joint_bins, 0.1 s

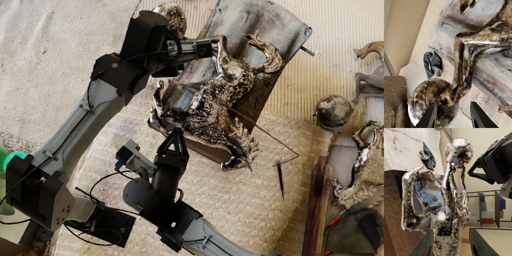R joints 76 84 40 17 63 -55, 231 74 325, 97 16 -20, 23 -14 96, 47. L joints -9 86 76 -33 4 58, 424 138 370, 71 -19 -68, -68 -43 -59, 42. Camera 24 -43 1229, 25 9 -96, 35 -94 0

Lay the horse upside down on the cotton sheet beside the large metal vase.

128 130 128 134 126 123 126 127 130 127 131 128 129 116
